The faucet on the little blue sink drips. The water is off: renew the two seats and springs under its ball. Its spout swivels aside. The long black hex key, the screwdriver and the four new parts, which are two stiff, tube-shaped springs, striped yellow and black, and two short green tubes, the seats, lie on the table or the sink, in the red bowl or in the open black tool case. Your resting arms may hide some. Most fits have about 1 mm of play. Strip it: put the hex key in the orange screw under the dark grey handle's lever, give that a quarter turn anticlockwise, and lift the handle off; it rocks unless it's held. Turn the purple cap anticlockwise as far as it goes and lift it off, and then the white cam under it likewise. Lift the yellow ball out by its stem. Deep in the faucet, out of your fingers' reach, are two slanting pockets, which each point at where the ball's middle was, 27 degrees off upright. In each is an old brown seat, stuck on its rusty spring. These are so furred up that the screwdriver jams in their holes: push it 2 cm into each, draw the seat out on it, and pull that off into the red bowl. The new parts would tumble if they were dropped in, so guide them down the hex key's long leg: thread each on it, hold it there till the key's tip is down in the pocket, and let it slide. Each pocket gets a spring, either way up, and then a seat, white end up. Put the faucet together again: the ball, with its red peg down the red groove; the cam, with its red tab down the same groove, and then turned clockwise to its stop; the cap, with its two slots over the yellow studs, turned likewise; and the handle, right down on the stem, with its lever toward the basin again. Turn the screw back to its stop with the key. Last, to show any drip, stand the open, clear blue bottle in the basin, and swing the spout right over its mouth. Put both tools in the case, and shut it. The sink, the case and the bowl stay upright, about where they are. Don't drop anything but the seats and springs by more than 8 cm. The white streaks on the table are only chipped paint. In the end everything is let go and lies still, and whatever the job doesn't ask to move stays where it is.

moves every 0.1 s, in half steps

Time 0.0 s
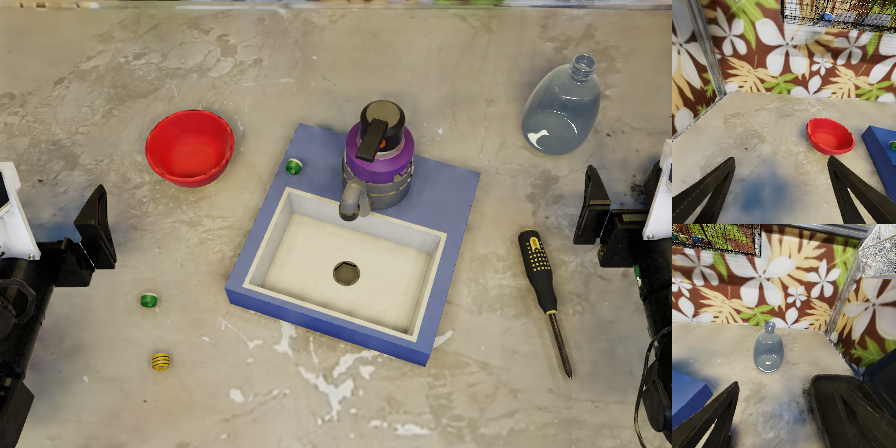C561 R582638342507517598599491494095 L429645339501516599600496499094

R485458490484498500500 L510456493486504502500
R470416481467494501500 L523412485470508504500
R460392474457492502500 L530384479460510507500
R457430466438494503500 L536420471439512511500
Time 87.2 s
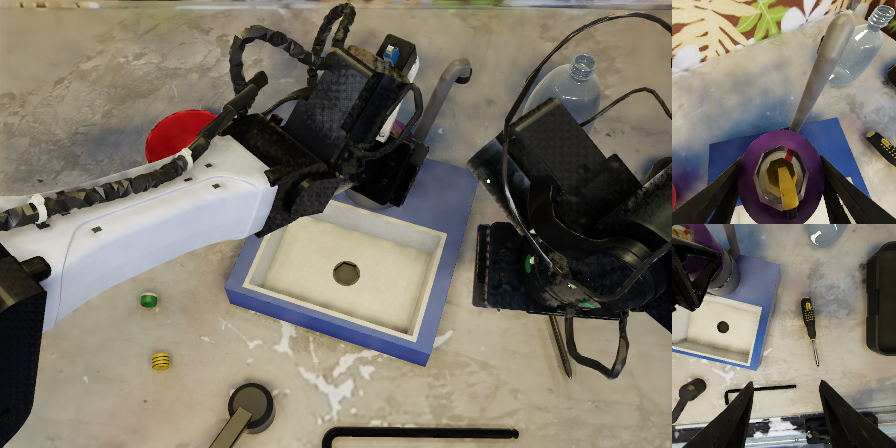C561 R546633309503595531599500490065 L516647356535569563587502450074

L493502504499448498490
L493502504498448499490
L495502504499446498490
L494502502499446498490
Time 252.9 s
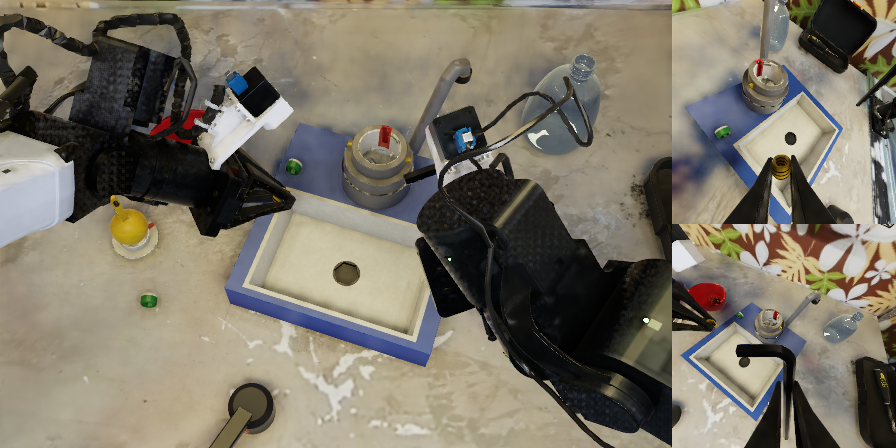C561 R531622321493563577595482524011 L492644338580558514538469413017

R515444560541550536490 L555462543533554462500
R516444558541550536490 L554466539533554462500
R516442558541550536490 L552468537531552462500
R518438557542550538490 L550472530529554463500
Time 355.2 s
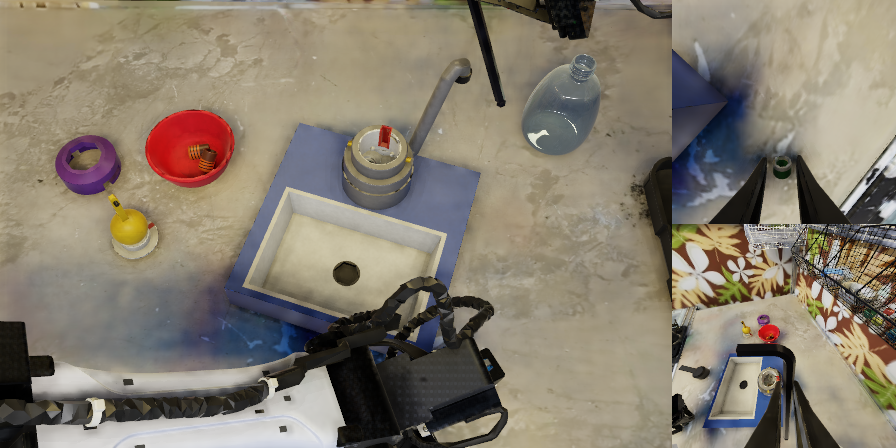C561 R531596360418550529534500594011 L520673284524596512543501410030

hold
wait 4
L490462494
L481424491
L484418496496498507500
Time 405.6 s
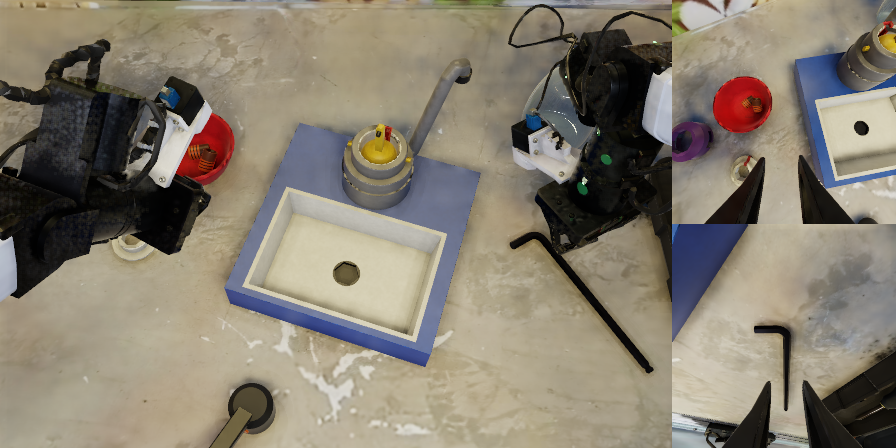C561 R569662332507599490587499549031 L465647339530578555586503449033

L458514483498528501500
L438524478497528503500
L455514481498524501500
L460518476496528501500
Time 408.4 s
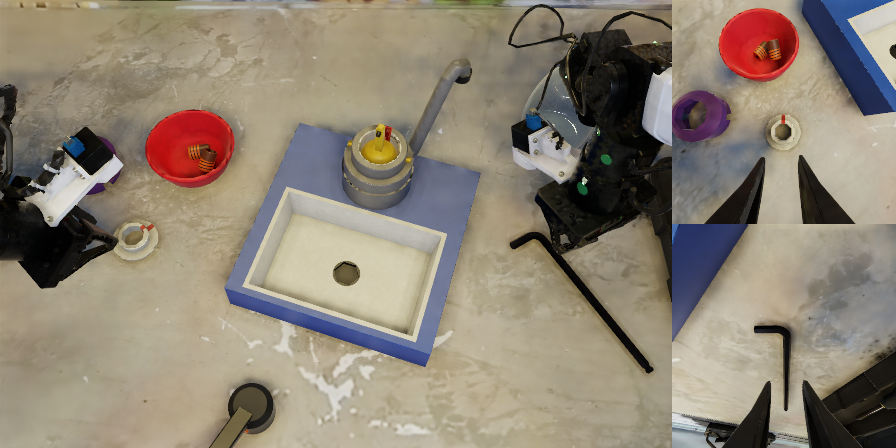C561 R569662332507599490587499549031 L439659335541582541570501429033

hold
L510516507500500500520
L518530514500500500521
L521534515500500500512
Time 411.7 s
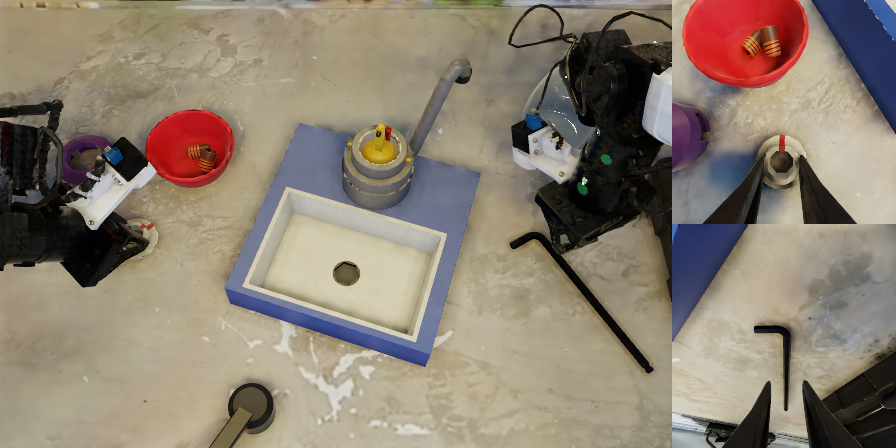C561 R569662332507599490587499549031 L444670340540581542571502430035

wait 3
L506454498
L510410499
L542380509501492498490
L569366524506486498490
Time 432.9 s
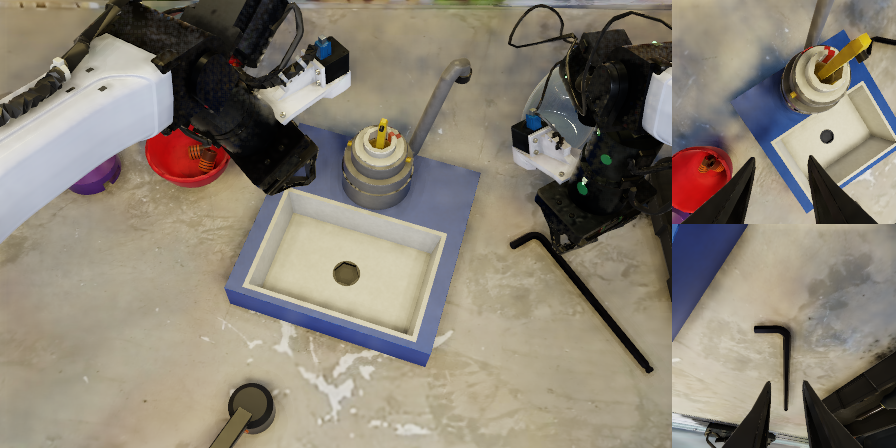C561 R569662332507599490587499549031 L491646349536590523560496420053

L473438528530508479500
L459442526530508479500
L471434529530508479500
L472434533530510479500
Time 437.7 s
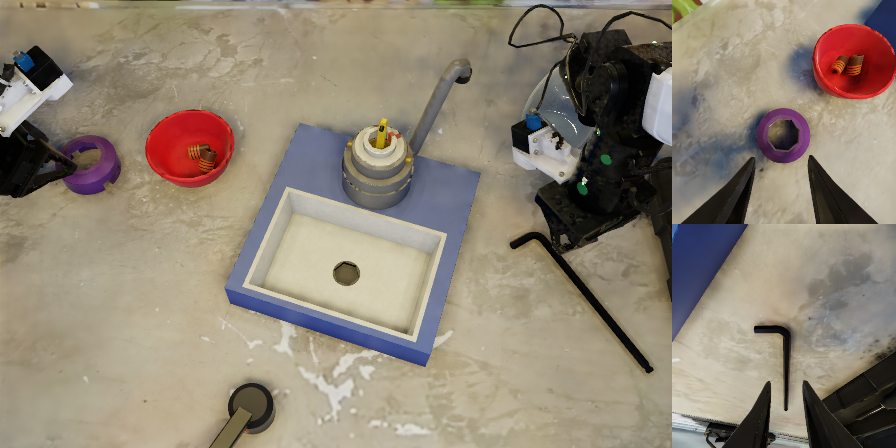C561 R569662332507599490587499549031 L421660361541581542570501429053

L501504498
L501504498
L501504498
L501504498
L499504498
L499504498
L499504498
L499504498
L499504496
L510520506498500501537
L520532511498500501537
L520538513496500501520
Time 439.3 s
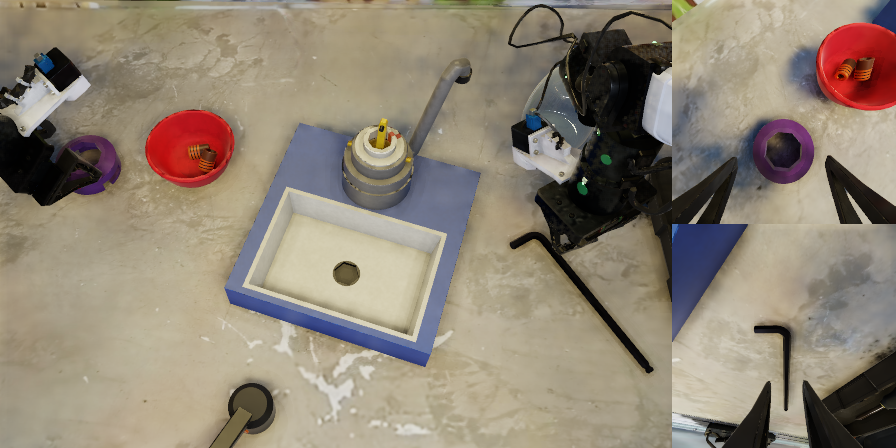C561 R569662332507599490587499549031 L424663364540581543570503428089

L512542505494498500500
L512542505494498500500
L512544505493498498500
L511546503493498498500
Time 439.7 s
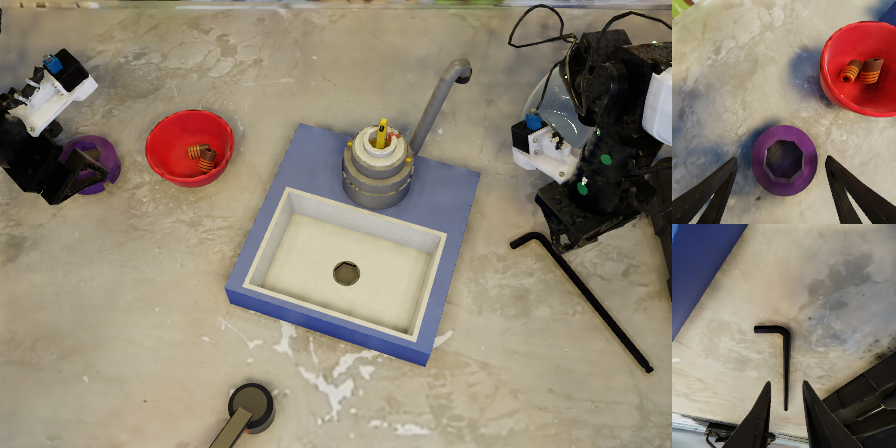C561 R569662332507599490587499549031 L426665366540581543570503429089

L511546501493500498500
L510538499494500500500
L508534498494500500500
L507532496494500500500
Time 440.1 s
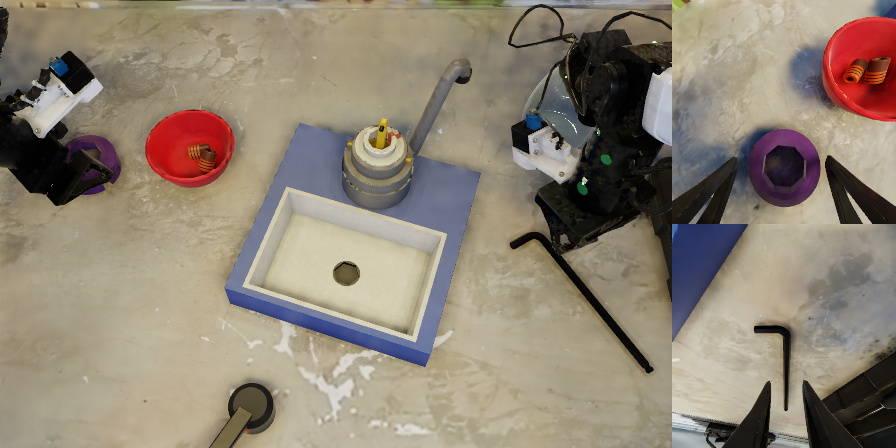C561 R569662332507599490587499549031 L426667366540581543570504428089

L505532495493498498500
L505532495491498498500
L504532493491498498500
L504528493493500498500
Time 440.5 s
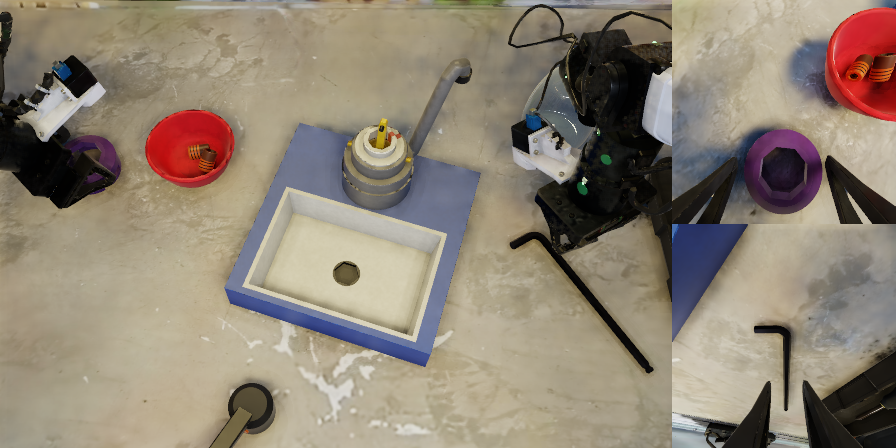C561 R569662332507599490587499549031 L426669366540581542570502429089

L503516495
L502504499
hold
hold
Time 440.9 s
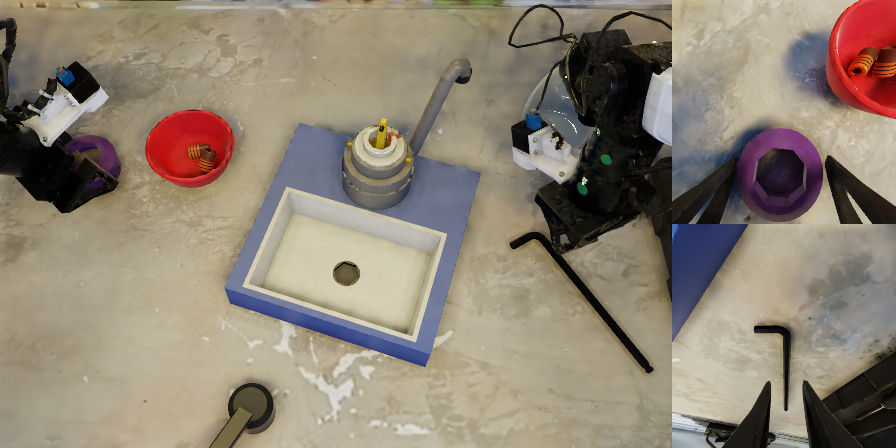C561 R569662332507599490587499549031 L427671365540582541570501429089

L501498502500500500460
L501498502500500500460
L501498502500500500460
L500498500500500500460
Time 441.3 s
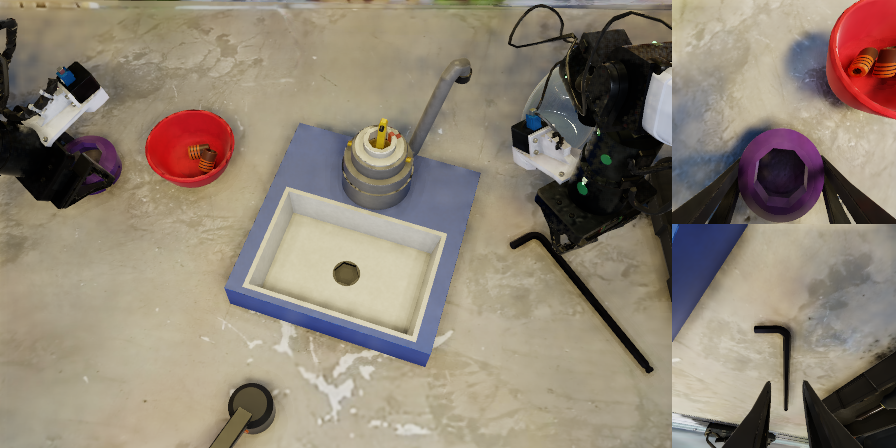C561 R569662332507599490587499549031 L427671365540582541570501429073

L500498500500500500460
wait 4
L506454500
L512408499
L548384495502492499490
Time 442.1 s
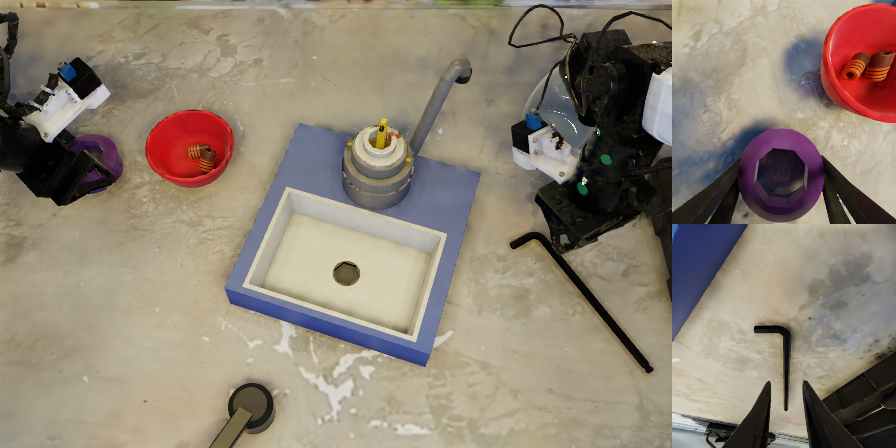C561 R569662332507599490587499549031 L428668365541583539570499429074

L581368492508486500490
L608374485510482497490
L613394481505478496490
L604414477501472496490
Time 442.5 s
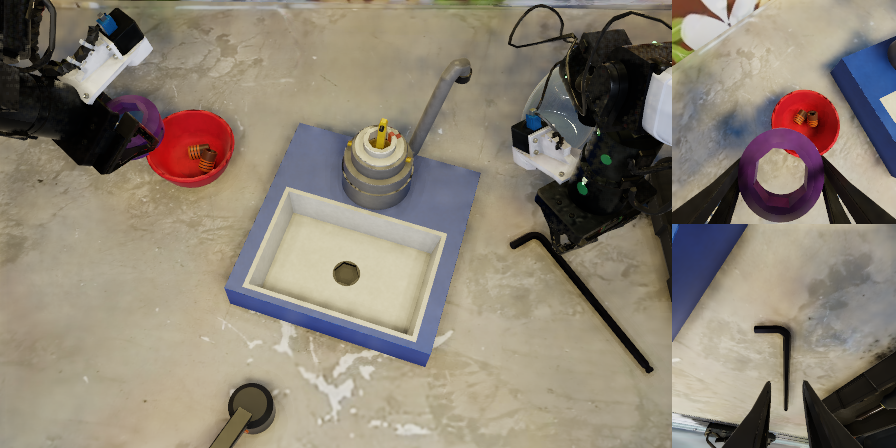C561 R569662332507599490587499549031 L448649364541580544572502431074

L596422480499468498490
L581426484501470498490
L568424491506470498490
L556420501508472498490
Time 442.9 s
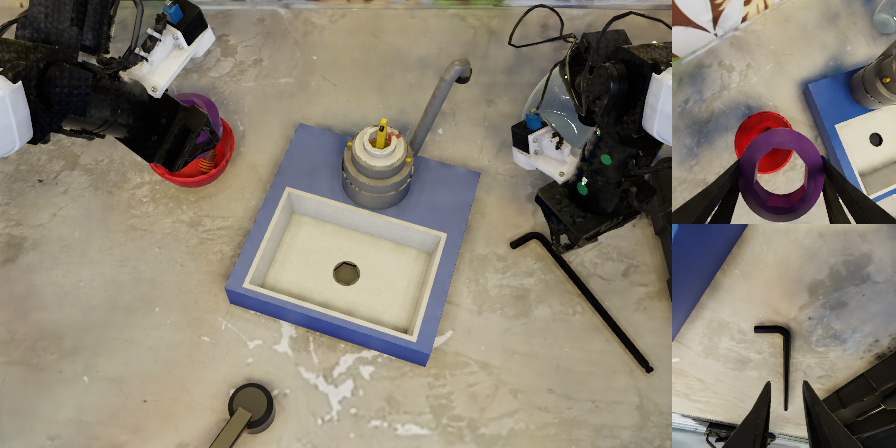C561 R569662332507599490587499549031 L464643360537581545578499438074

L531430508510476499490
L537432504512478499490
L544434500512478499490
L560430500512478499490
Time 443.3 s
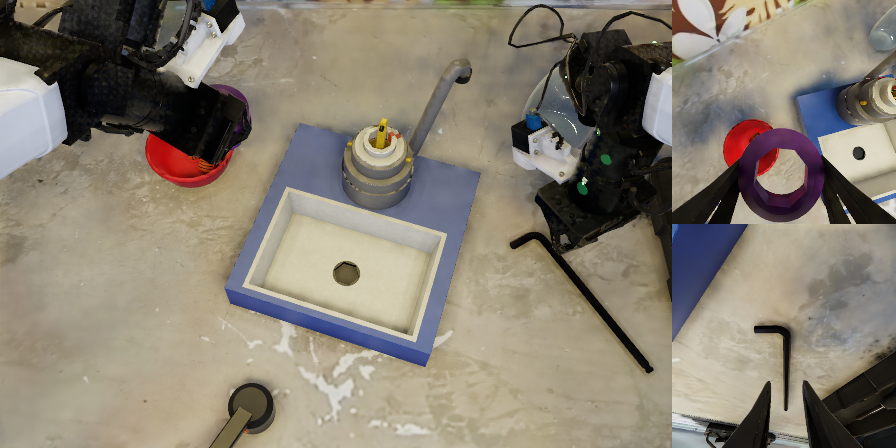C561 R569662332507599490587499549031 L473638359533581548583500443074

L549430503513482496490
L545438506513480496490
L547450504510476497490
L559450502510476499490
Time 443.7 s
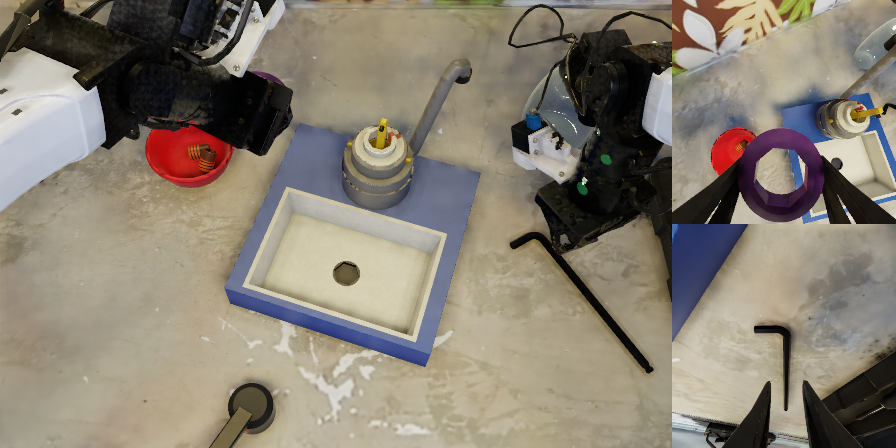C561 R569662332507599490587499549031 L484631357532579552586500448074

L549460505510480497490
L549470505508480498490
L545476506506476500490
L560468508508474500490
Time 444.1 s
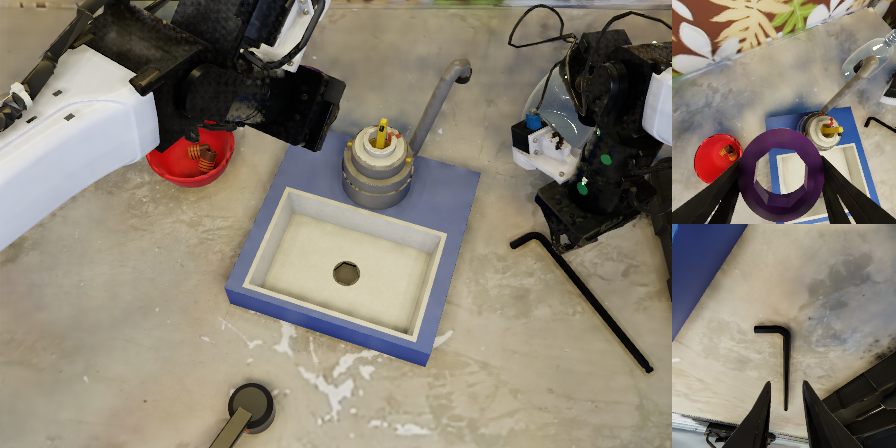C561 R569662332507599490587499549031 L496628356530578555588500453074

L547470506508480500490
L547470504508480500490
L545470506506478500490
L558466509508476500490
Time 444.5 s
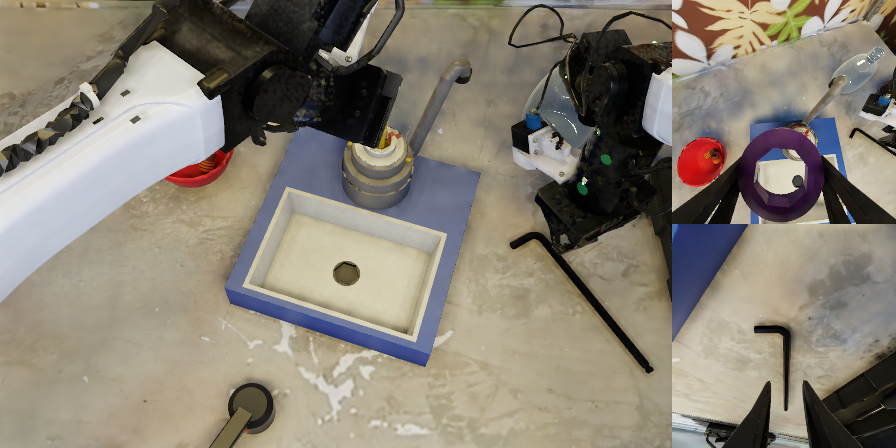C561 R569662332507599490587499549031 L507625355527577558591499458074

L545472504508480500490
L529500500506482500490
L514522505505482503490
L506538513505484503490
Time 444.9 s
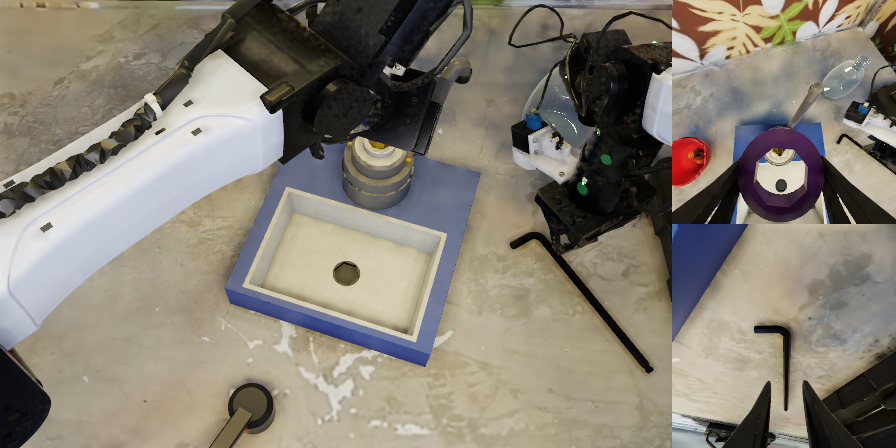C561 R569662332507599490587499549031 L515626353525577559593499463074

L498550517507486502490
L498536515508490500490
L498528515510492499490
L499514519513494496490
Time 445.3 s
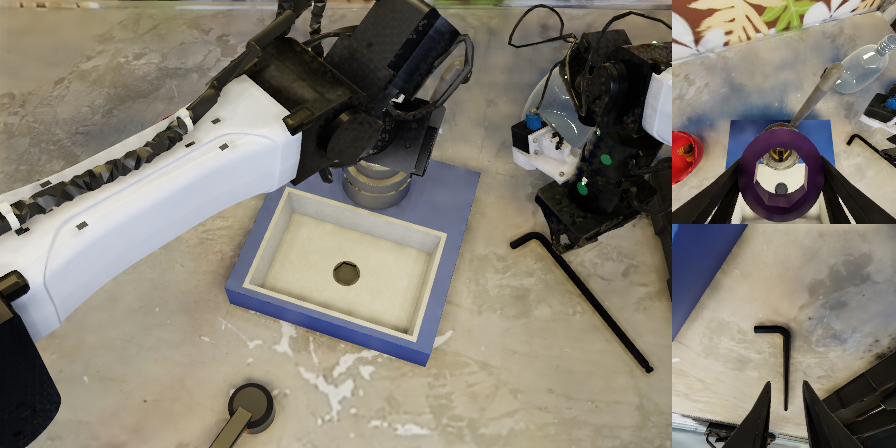C561 R569662332507599490587499549031 L515635352521578559594501465074

L501514518512494497490
L498506517512496497490
L500498516512496497490
L498500515512496497490
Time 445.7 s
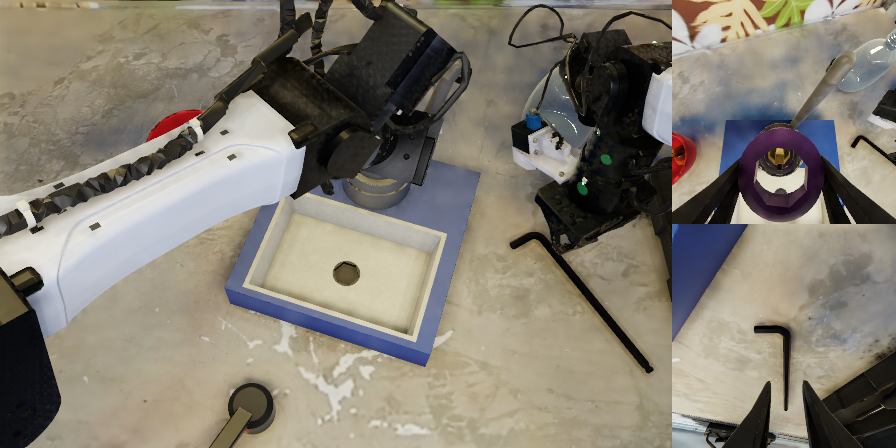C561 R569662332507599490587499549031 L515639352522578559594500465074

L497502513510496497490
L497502513510496497490
L497500513512496497490
L497500513512496497490
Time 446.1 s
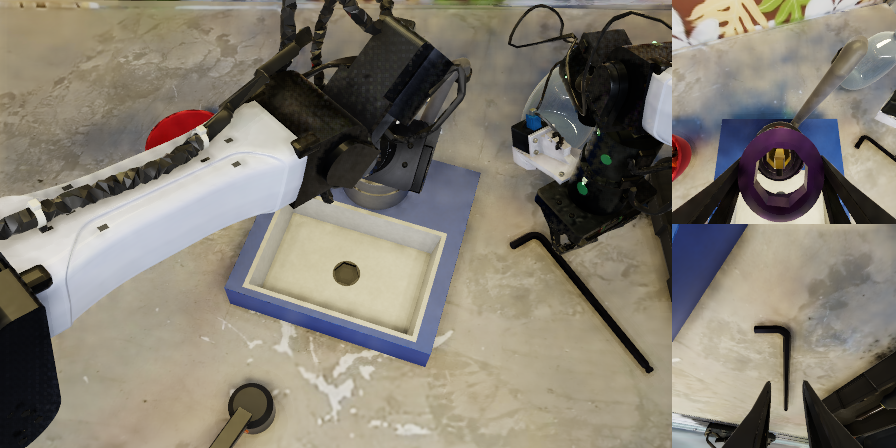C561 R569662332507599490587499549031 L515642352522578559594500465074

L497494511510494497490
L497486511510496497490
L496486509508496498490
L496486509508496500490
L496486509508496500490
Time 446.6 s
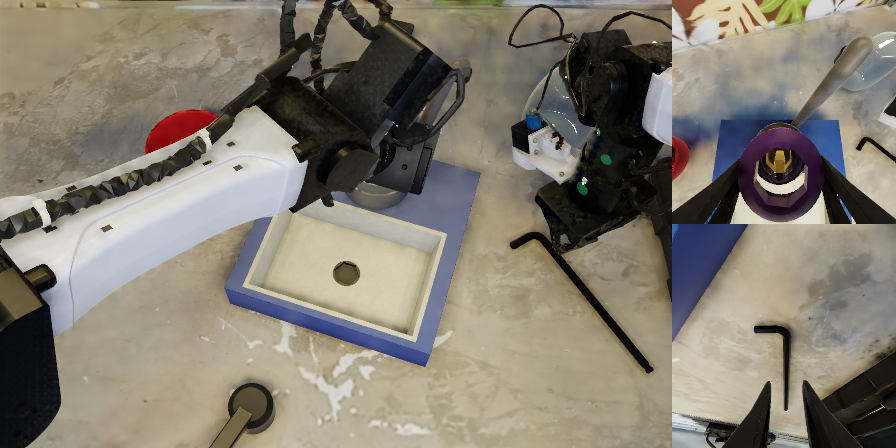C561 R569662332507599490587499549031 L515643353522577560594500466074

L496486509508496500490
L496486509508496498490
L496486507506498498490
L497488505
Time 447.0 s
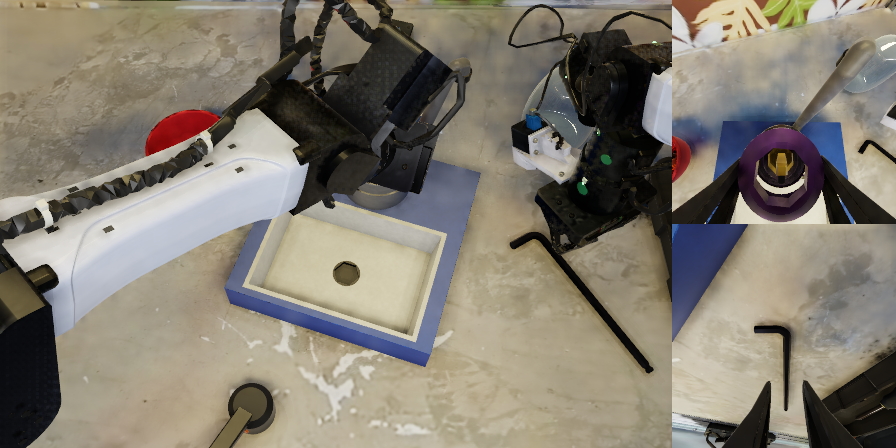C561 R569662332507599490587499549031 L515643353521576562594501467074

L497486503
L499488502
L498488501
L498488501
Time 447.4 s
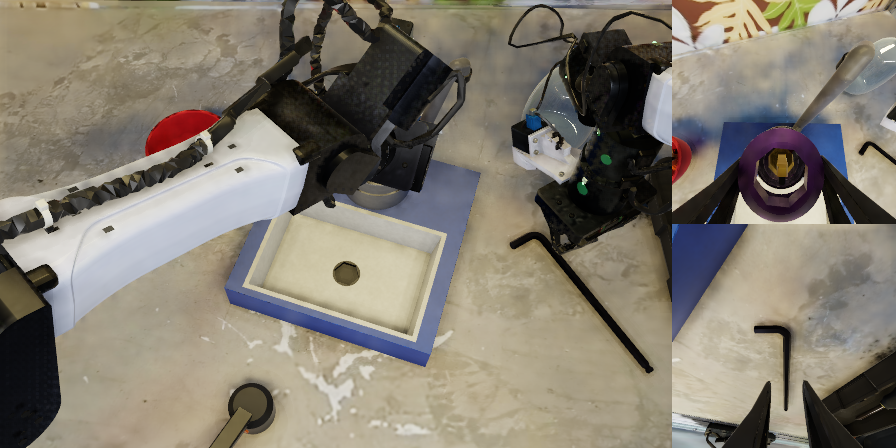C561 R569662332507599490587499549031 L515642354521575562594501467074

L498490501
L498492501
hold
hold
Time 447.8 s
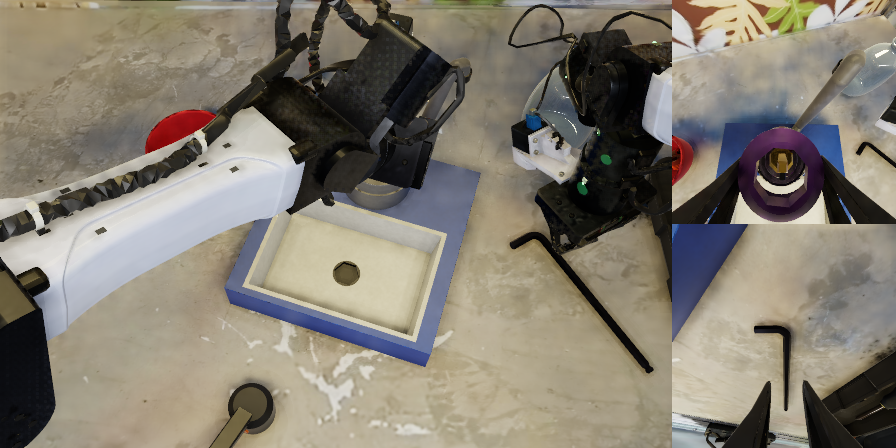C561 R569662332507599490587499549031 L515641354521575563594501467074

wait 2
L495518504499498502490
L491530507
L493532506
L497524511
L503510518498498499490
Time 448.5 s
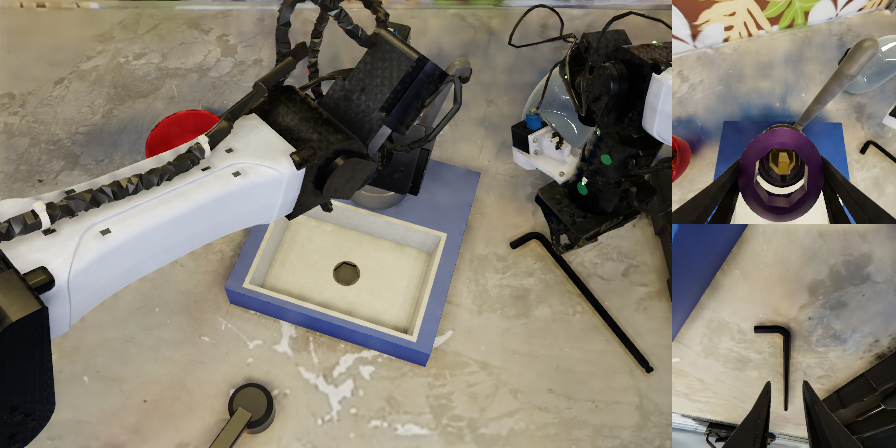C561 R569662332507599490587499549031 L514643353521575562594501467074

L501512518486498502490
L503518518475498507490
L501534512474500509490
L495558495476500511490
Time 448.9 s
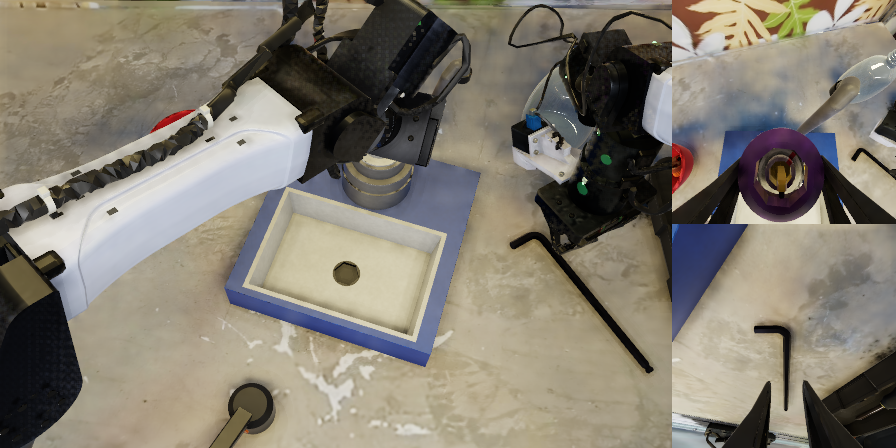C561 R569662332507599490587499549031 L516639357522577560595499467074

L487574483477500513490
L492566486482500509490
L495564489486498508490
L495566489490498507490
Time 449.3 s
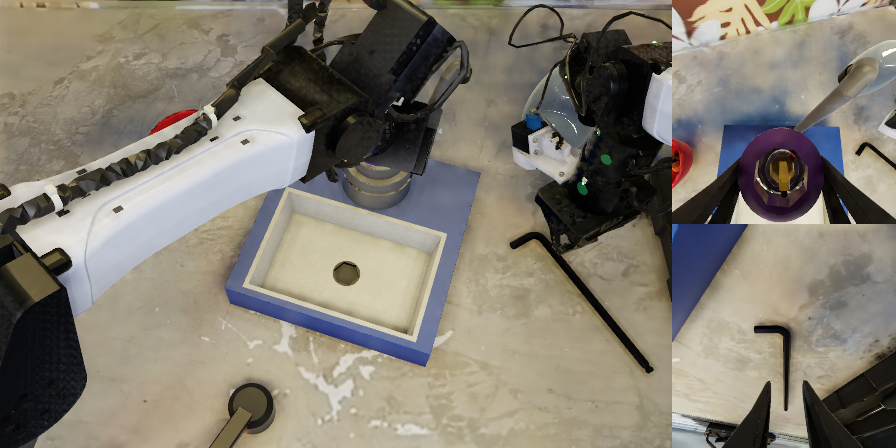C561 R569662332507599490587499549031 L515641356520579557594500467074

L495562491490498507490
L498552494491498505490
L499548496491498505490
L498548494491498505490
L498548494491498505490
L498548494491498505490
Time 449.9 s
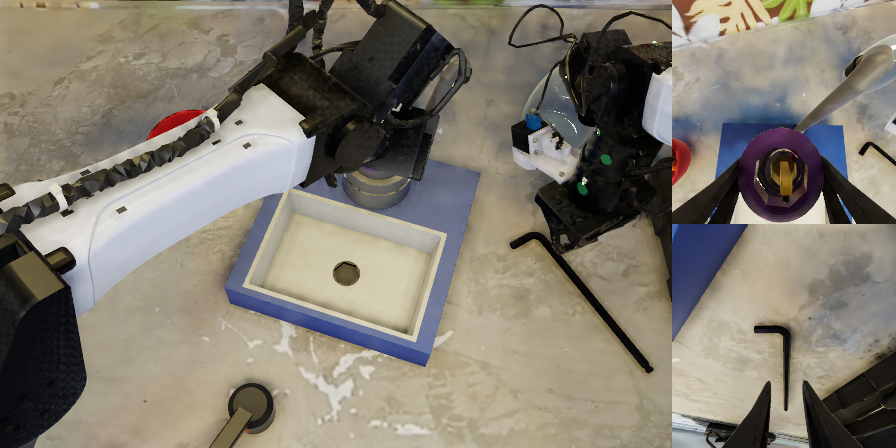C561 R569662332507599490587499549031 L515643356520579557595500467074

L498546494491498507490
L498546494491500507490
L496520499495500505490
L492494502502500506490
L494490502
L494486502503500503490
L496480499505500503490
L497474497508500500490
L498472492510500499490
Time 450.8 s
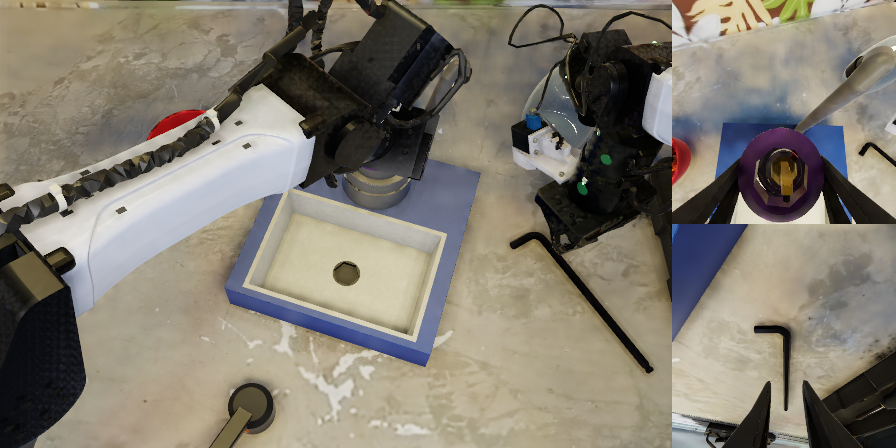C561 R569662332507599490587499549031 L514643356520579558595500468074

L497468488514500498490
L500466485516500498490
L503466487513502496490
L505466495512502497490
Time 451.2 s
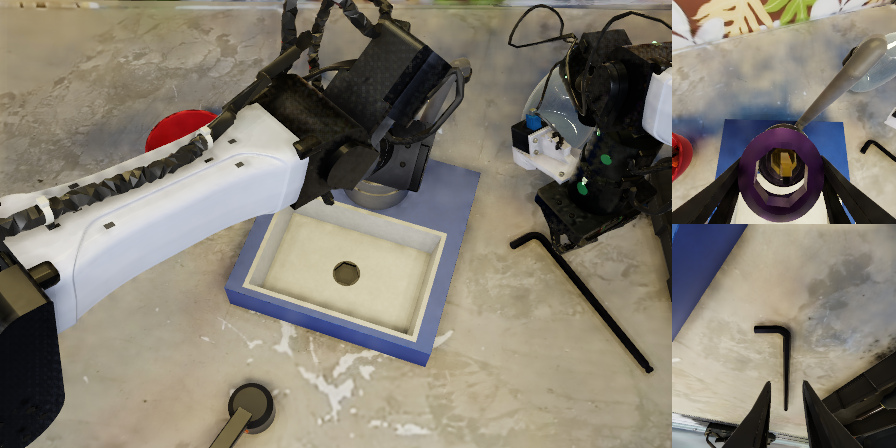C561 R569662332507599490587499549031 L514643353520577560595501468074

L502464501510500497490
L503464503508500498490
L503464503507500496490
L502464501507500496490
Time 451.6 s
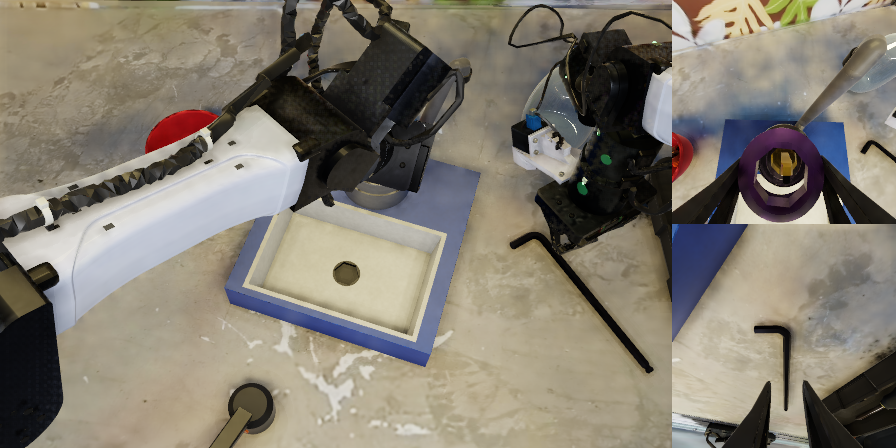C561 R569662332507599490587499549031 L514643353519577561595501468074

L504466501507500496490
L504468501507500496490
L504480501
L505490503
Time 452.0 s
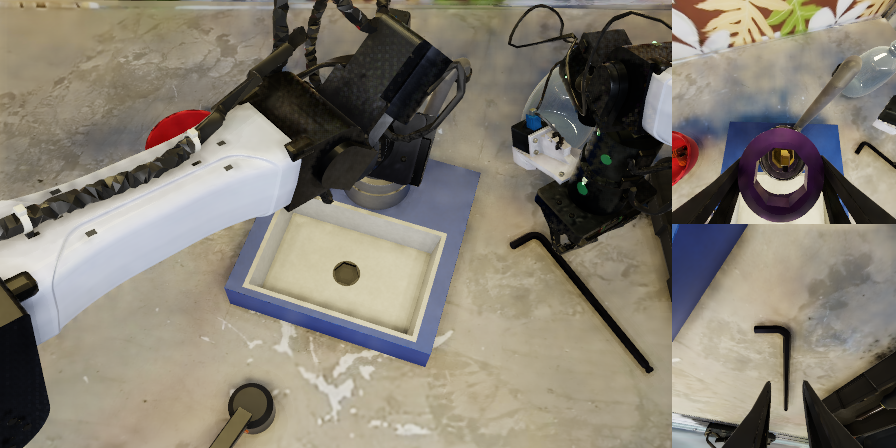C561 R569662332507599490587499549031 L514639353520575563595501468074

L503498503
L503500503
L503500503
L503500503
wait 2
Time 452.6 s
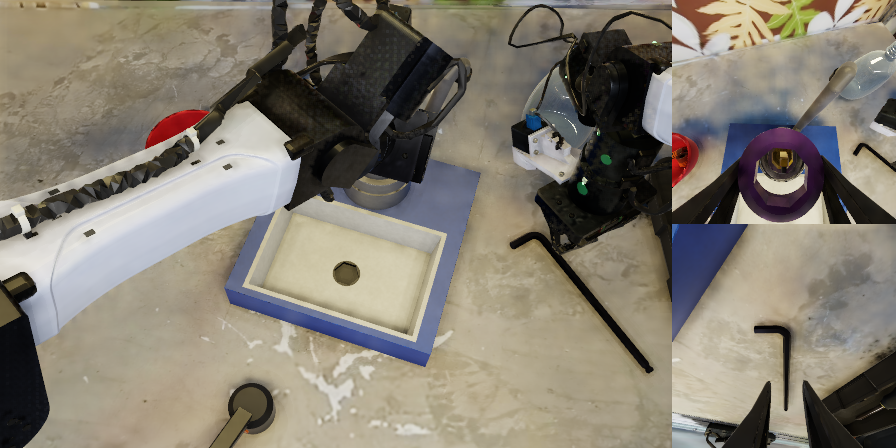C561 R569662332507599490587499549031 L514638354521574564595500468074

L500506500
L500506500
L500506500
L500506500
L498506501
L500506500
L500506500
L500506500
L500506500
L500512500
L500518500
L501522498497500503490
L499528498
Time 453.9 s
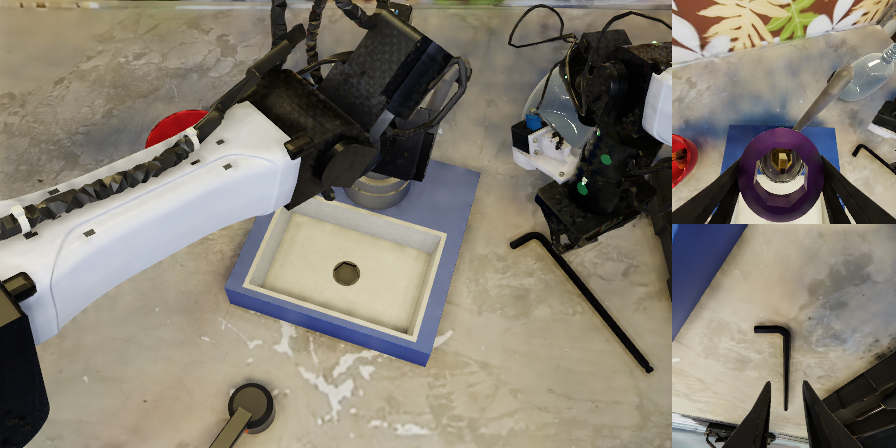C561 R569662332507599490587499549031 L515637354521573564595500468074

L499530496
L499528496
L499524496
L499524496
L499524496
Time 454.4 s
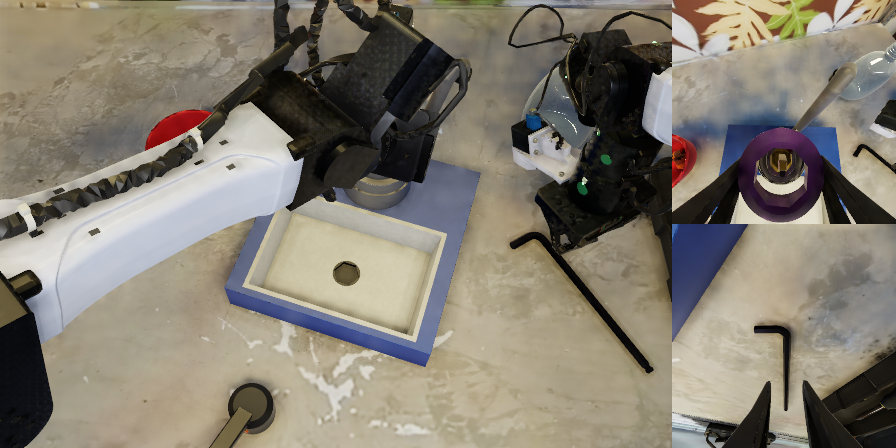C561 R569662332507599490587499549031 L515638354521574564595500468074

L499522496
L496518495
L497512497
L499506496
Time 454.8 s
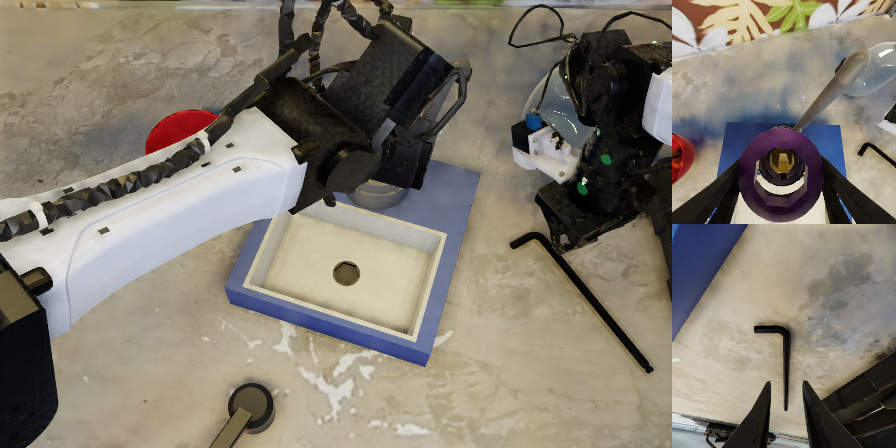C561 R569662332507599490587499549031 L514641354520575563595501468074

hold
hold
L500508500499502498490
L499516502497502497490
L497508511496500495490
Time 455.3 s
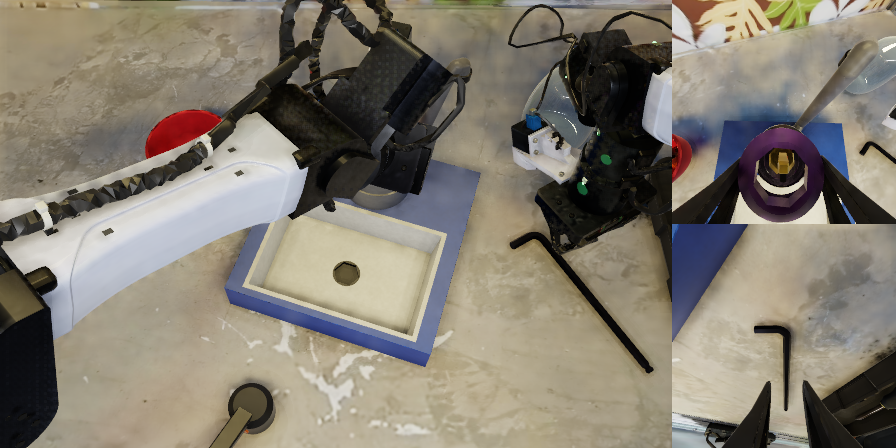C561 R569662332507599490587499549031 L514643353520575562595501468074

L497494519498496492490
L501496518487498497490
L498498517476498503490
L497508511476498504490
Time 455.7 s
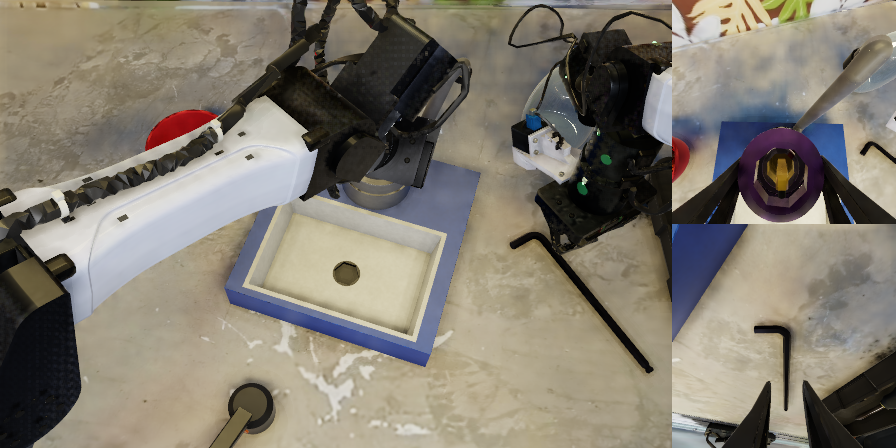C561 R569662332507599490587499549031 L515644355519580558595501467074

L497514503484498500490
L497516503491498498490
L497512503495498497490
L497508503
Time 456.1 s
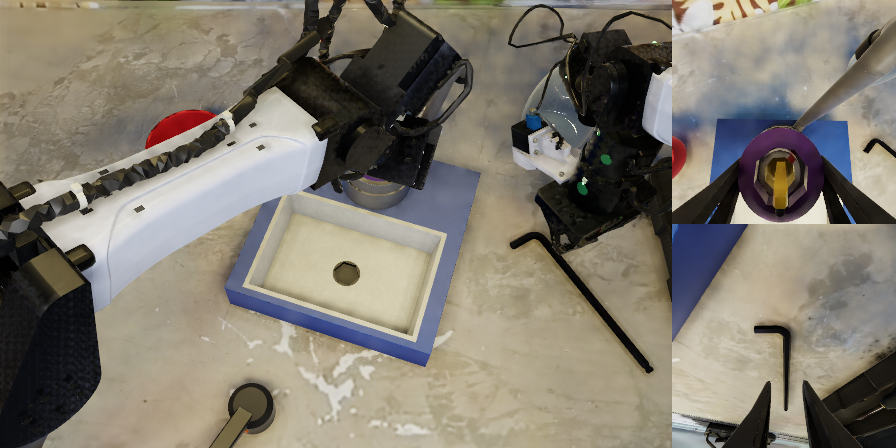C561 R569662332507599490587499549031 L515646355518582555594502467074

L497510503
L496516501498498499490
L498520501
L498514501
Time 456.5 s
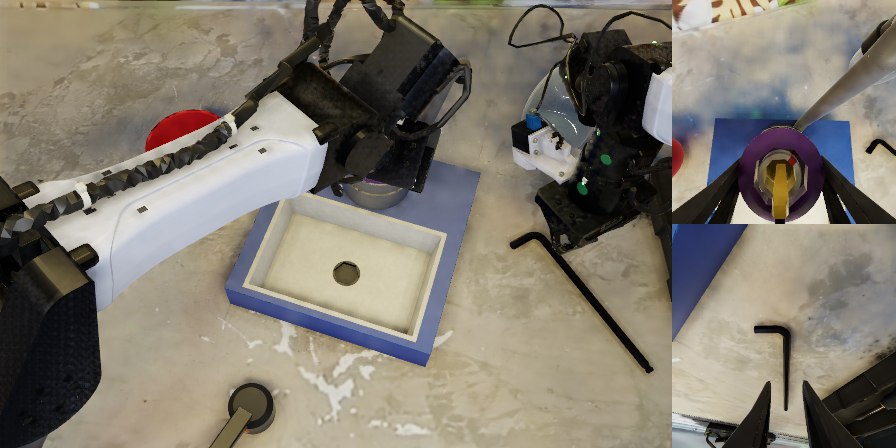C561 R569662332507599490587499549031 L515647355518582555594502467074

L497510503
L495510504
L495510504
L496510501
L496510501
L498510501
L498510501
L498510501498506501490
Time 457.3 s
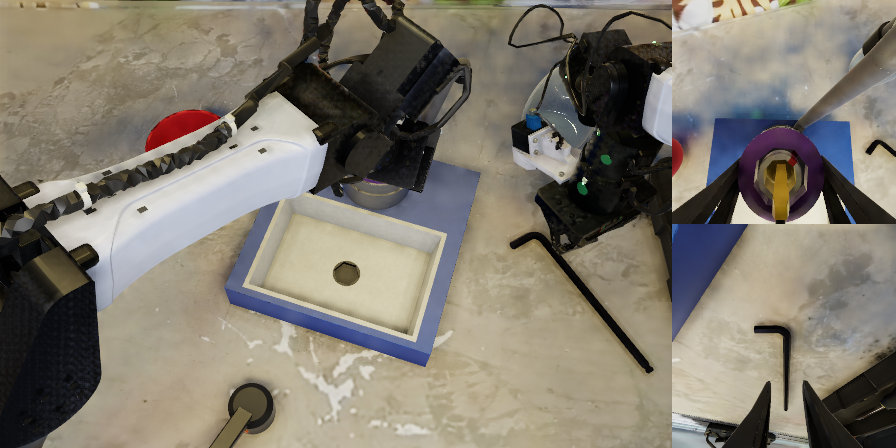C561 R569662332507599490587499549031 L515648355518582555595501468074

L498510501498512501490
L498510501498520501490
L498510501499524502490
L498508501499528502490
